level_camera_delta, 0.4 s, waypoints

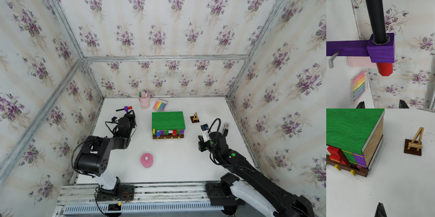R 224 736 385, -30 58 76, 93 -1 37, 0. L -209 730 563, 3 19 98, 5 -98 19, 39. Camera 884, 0 77 64, 100 0 0

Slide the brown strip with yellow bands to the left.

R448552499507524501500 L515493446498529552501
